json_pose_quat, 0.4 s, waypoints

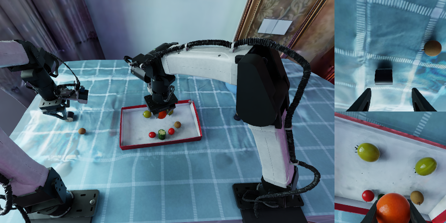R 281 13 72, 1 1 -100, 38 -92 -1, 38. L 309 386 68, -3 0 -100, -99 -17 3, 59. Camera -73 9 551, 61 -3 -80, -4 -100 1
{"right": {"position": [0.281, 0.013, 0.072], "rotation": [0.005, -0.981, -0.194, -0.005], "gripper": 0.038}, "left": {"position": [0.309, 0.386, 0.068], "rotation": [0.011, 0.763, -0.646, -0.010], "gripper": 0.059}}

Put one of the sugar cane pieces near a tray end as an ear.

{"right": {"position": [0.275, 0.020, 0.073], "rotation": [-0.001, -0.977, -0.215, 0.006], "gripper": 0.035}, "left": {"position": [0.319, 0.397, 0.072], "rotation": [0.000, 0.765, -0.644, -0.002]}}
